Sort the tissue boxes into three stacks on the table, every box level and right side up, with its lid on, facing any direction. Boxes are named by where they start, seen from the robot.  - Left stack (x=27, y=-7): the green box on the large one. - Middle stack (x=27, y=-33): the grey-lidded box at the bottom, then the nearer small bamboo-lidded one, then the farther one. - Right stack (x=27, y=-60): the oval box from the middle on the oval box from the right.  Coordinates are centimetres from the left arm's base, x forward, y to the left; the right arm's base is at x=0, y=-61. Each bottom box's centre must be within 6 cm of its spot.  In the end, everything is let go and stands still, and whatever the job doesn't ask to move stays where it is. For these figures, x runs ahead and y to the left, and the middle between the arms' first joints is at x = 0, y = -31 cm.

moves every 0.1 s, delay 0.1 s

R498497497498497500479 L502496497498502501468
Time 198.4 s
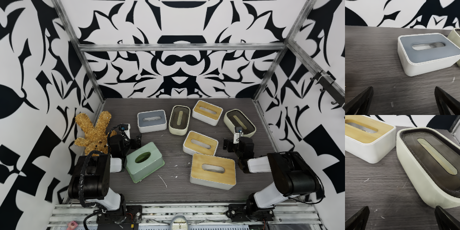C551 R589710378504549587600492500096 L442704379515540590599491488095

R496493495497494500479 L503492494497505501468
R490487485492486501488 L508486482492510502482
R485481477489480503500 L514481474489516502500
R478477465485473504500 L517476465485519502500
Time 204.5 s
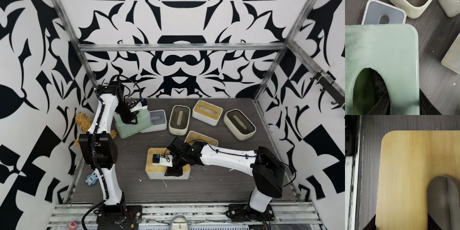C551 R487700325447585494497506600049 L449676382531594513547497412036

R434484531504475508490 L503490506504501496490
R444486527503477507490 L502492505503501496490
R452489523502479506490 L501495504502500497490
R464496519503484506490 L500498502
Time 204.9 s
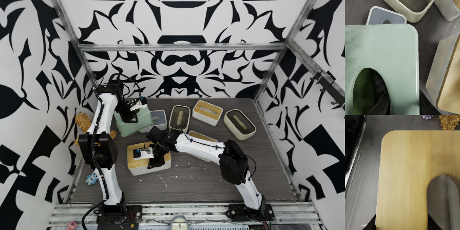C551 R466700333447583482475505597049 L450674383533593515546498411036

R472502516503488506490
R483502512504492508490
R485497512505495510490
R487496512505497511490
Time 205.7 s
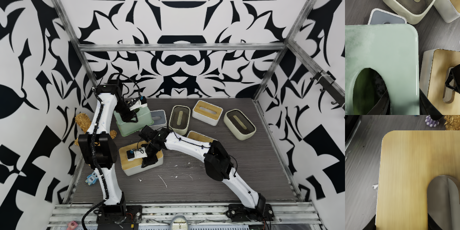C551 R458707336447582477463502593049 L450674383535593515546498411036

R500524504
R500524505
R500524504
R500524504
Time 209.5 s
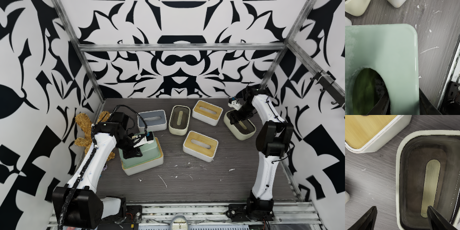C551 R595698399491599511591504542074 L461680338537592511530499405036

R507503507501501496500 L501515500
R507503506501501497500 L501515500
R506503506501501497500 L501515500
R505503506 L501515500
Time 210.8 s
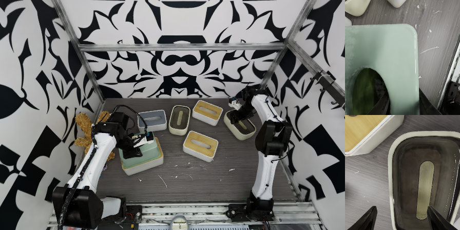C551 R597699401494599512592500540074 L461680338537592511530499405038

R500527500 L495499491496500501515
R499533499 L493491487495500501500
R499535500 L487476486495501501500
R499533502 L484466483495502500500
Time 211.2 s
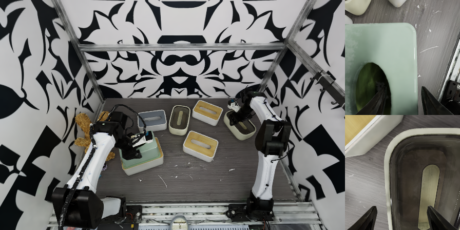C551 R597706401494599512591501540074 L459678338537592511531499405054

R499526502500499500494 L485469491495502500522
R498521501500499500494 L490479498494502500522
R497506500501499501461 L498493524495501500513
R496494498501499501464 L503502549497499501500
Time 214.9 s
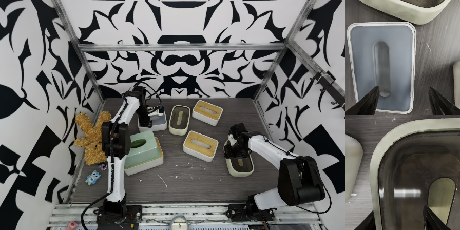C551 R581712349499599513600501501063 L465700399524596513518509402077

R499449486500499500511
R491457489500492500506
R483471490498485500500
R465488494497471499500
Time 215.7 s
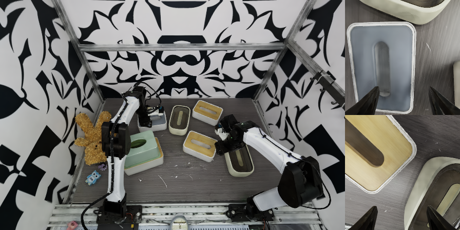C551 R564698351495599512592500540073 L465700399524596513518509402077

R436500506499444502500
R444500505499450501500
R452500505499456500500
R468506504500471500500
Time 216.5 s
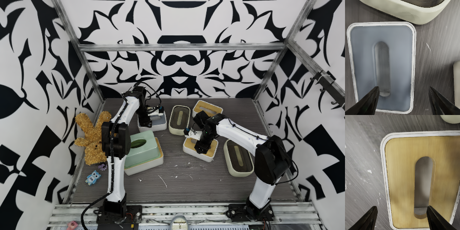C551 R538701357490599506545500589073 L465700399524596513518509402077

R496500496499497502500
R497500495499497501500
R497500495499497501500
R498500495
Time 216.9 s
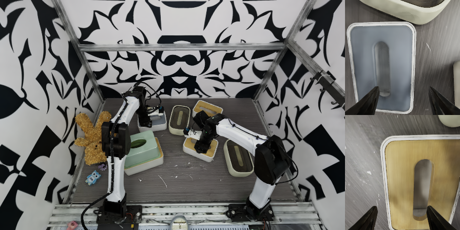C551 R537701358489599506544499590073 L465700399524596513518509402077

R498501496
R499500497
R500501497
R501501498
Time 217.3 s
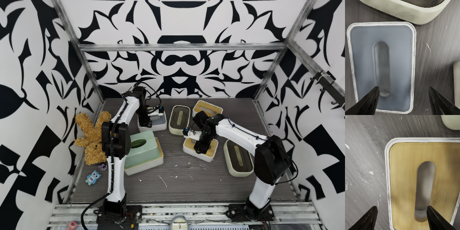C551 R536701357488599505542500591073 L465700399524596513518509402077

hold
hold
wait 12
R498505502 L504507503500501499500
R495511503501500501500 L507514506
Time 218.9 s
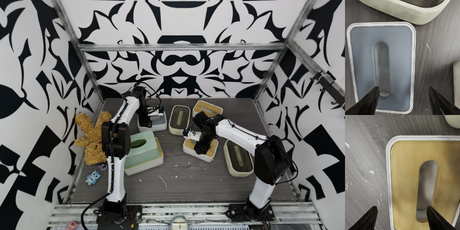C551 R536702357488599505542501591073 L465700398524596513518509402077

R494520504 L509523508
R493527504 L510528510501499499500
R493530504 L511528509
R493532504 L511529506
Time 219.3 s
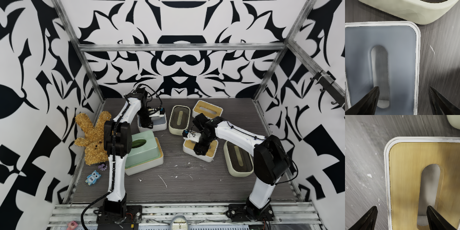C551 R536706357487599507541499591073 L466706400525596512517508402077

R495530503 L507525504501499500500
R498526502498501499500 L504521502
R498519502 L502513502
R499514501 L501508502
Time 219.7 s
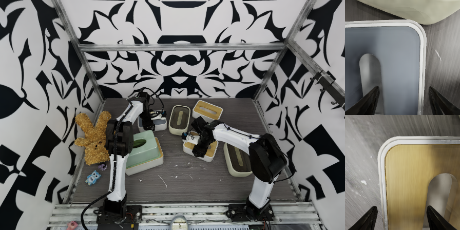C551 R535712357487599507541499591073 L468712401525596512516508402077

R499512500 L501505502
R500512499497501498500 L501505500
R500512499497501498493 L501505499499499501493
R500511499497501498493 L500505499499499501493
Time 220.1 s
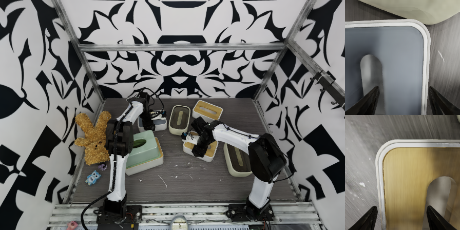C551 R534712358486599507541499591072 L468713401525596513516509402076

R500509499497501498500 L500503499
R500504500 L499502499
L499501500
R498498502
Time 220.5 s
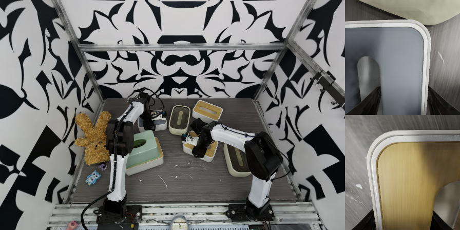C551 R535716357488599504542501591067 L469714401525596513517509402070

R499493504502500501465 L498493501501500500464
R500489506503500501465 L497486502502500499465
R500475506504500502481 L496466503505500498481
R500461507506500503484 L496446504508501498485
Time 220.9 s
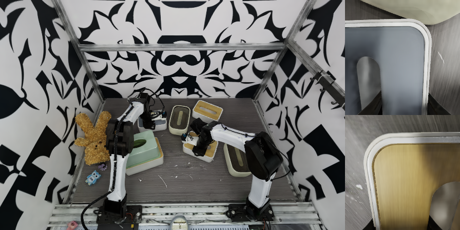C551 R535715357488599504542501591048 L469714401525596512517508402051

R505443499506499502484 L491426496507505497485
R510428489505498502484 L485407489508508497485
R517421482504492502490 L491400482508512497490
R523423479503485502490 L499403473508515497490
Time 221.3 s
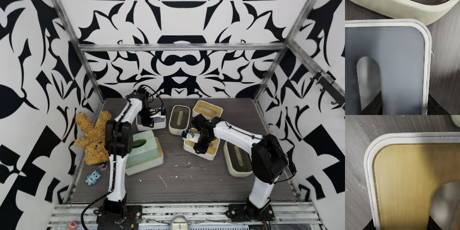C551 R535703356487599506542500591049 L467703400525596511514508401051

R539443477501482501490 L525419466506518497490
R554462476499481499490 L545434461504520496490
R572475478499484498490 L566448458503521496490
R579481478500485498490 L576456457503521495490
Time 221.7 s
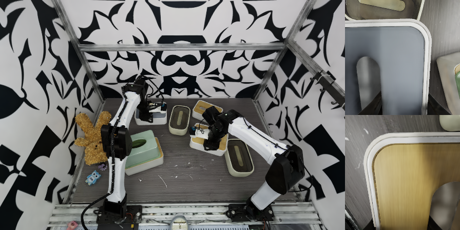C551 R546687352485599506529499596049 L472685393526596510500510401051

R575487479499486499490 L573464456505518496490
R568489482499486499490 L567469457507515496490
R546494486499488500490 L558475452508507495490
R529498489499491501490 L552479449508500494490
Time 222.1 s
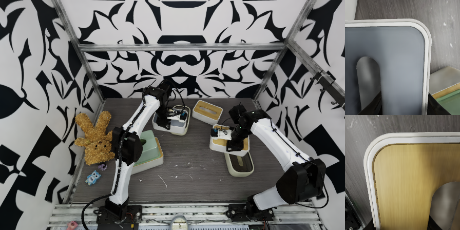C551 R570684349488599503524500597049 L498683378528596502479508403051

R512498490500493501490 L544489448509494493490
R504496492501495502490 L541496453510490491490
R502495493501497502490 L537510459510489491490
R502495493501498502490 L537519465510489490490
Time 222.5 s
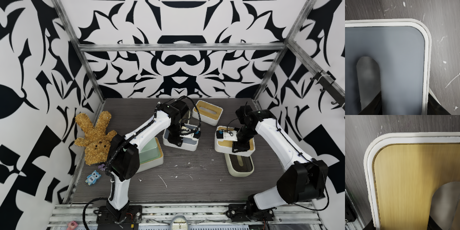C551 R575685348488599501518501598049 L511689354526597499477505403051

R502495493 L536524474510491490490
R502495493 L536525479510493490490
R502495494 L529523494509495491490
R501496496 L522524504507496493490
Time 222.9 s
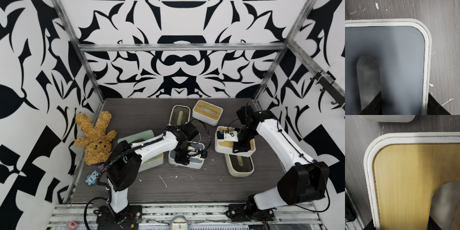C551 R575684347487599501517501599049 L518705338524597500481505402051

R500499497 L516515513507497493490
L511513515506497495490
L506510510504499497490
L502508507503500498490
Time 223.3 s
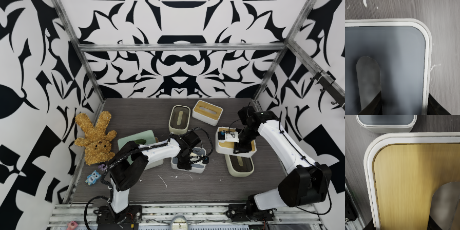C551 R575684346486599501517501599049 L521714337526597502483507402051

L500506506
L501506506
L501506506
L501506506
L501506506
L501506506
L501506506
L501506506
L501497504501500498517
L502488502501500497517
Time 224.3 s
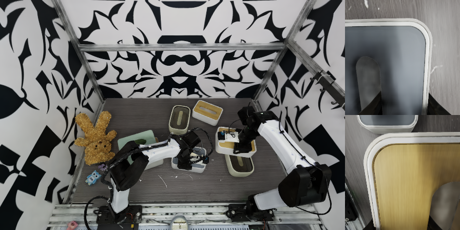C551 R575684346486599501517501599049 L521714337526596502483507402052

L498476502501500497514
L495464502501500496500
L490448500501501496500
L487432500501501495500
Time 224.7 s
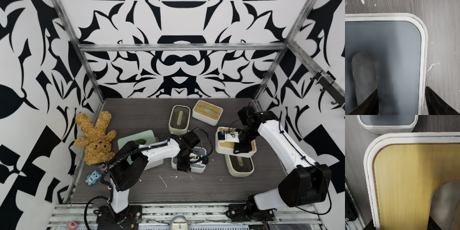C551 R575684346486599501517501599049 L519713336525597501483505402066

R493503501 L482437495501498494500
R487506501501502499490 L475451487500495494500
R470512499500503498490 L464468475500490492524
R455516497499504497490 L458479468500486489524
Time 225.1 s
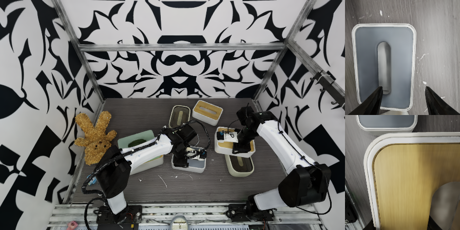C551 R573684346486599502517501599049 L515698335530595504487508401072

R439514498500505498490 L450482461500483488513
R431513501502506499490 L450479461501481487500
R427515501502507499490 L450480461500480487500
R424514501502508499490 L448484461498480489500
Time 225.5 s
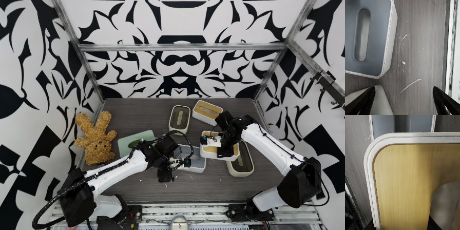C551 R553688342487599500514502599049 L497694320536593508503508400090

R424513503503508500490 L446488460495480490500
R424513505504508500490 L445491457494481491500
R437514505504507500490 L448492457493483491500
R448515505504506500490 L451493457493485492500
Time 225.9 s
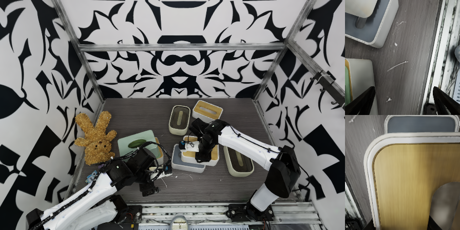C551 R529693338487599499515503599049 L480690308544588516523506403090

R470521505503505499490 L464495471495489495500
R485528506503504498490 L476498482497493498500
R495528507503503497490 L488500491498497499500
R499528505502502497490 L495499495
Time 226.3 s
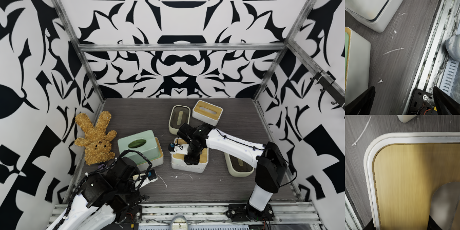C551 R519698337486599500518503598049 L469688301547586520536502407090

R499526504501500498490 L498497497
R498527502501499501490 L500497497502502498500
R498526501 L500497498502502498500
R498526501 L501496498503502498500
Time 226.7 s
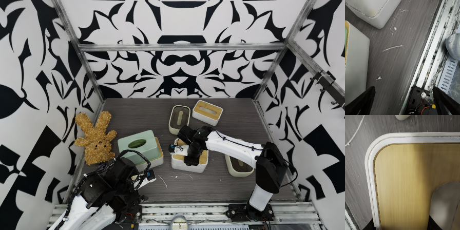C551 R519700338485599502519500598049 L468689300546587519537501407090

R499526501498499498490 L501497499502502498500
R499526501498499497490 L501498499
R499526501498499497490
R498526500498499497490
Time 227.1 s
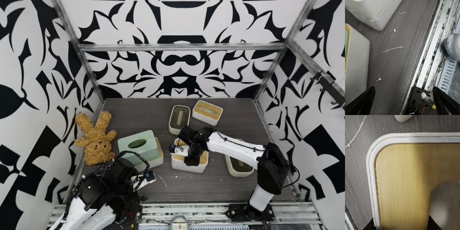C551 R519700337484599503519500598048 L468688299548586520536502407090

R499526501498499497490
R499526501498499497490
R501518500498500497517
R504510498498501497517
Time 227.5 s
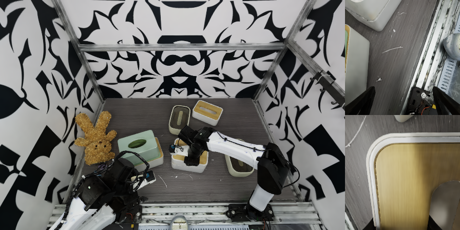C551 R519701338483599503519500598050 L468688299548585520535502406090

R506498498499501497514
R509485498499500497500
R511470497499500497509
R511456497499500498509
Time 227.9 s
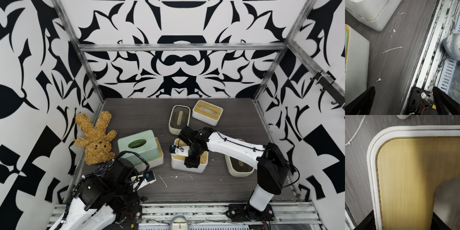C551 R520700337485599502519501598066 L468688299548585520535502406090

R514456508500501501505
R518465516500501503500
R525487540498503505500
R527502560498504507500
